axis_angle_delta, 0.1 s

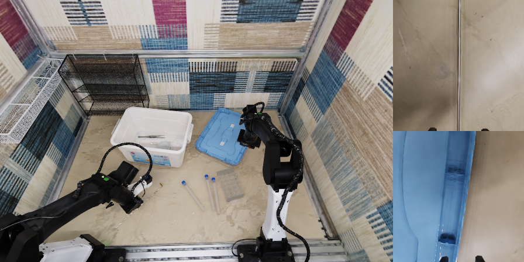R 450 -312 67, 21 -9 -97, -39 -92 0, 22. L 189 187 58, 13 -15 -98, -71 -70 1, 33. Camera -122 -53 886, 63 -2 -77, -3 -100 0

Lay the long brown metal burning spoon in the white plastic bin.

right position: 0.0 0.0 0.0; rotation: 0.08 -0.76 0.65 0.1; gripper: 2.2
left position: 0.0 0.1 -0.7; rotation: 0.99 -0.06 0.12 0.8; gripper: 3.4
